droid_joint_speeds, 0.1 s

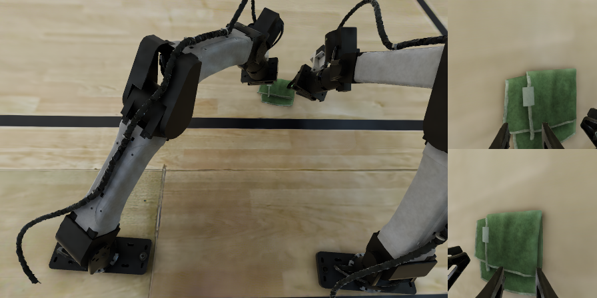R joints 8 120 78 -15 -15 27, 493 -165 40, 49 33 -81, -13 -89 -44, 33. L joints -33 147 128 -38 5 -30, 512 -73 43, 40 -37 -84, -16 -93 33, 34. Camera -25 42 562, 48 -1 -88, 6 -100 4

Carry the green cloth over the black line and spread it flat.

[-0.08, -0.25, -0.03, -0.20, -0.07, -0.05, 0.64, 0.03, -0.26, -0.23, -0.06, 0.00, 0.02, 0.64]
